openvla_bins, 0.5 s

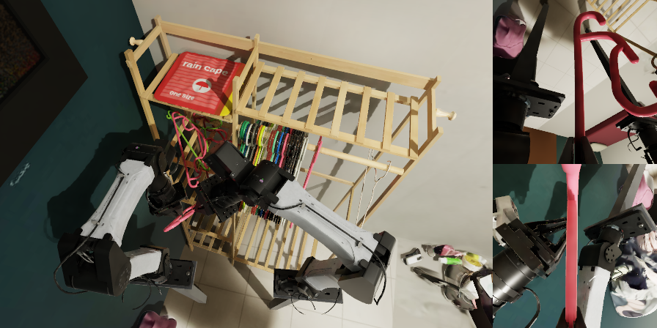R -119 110 669, -68 39 62, 50 87 0, 5. L -198 147 788, 22 68 70, 90 -41 12, 8. Camera 921, 1 -51 -86

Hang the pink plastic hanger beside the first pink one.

128 129 128 127 128 127 0 127 126 128 129 127 128 62
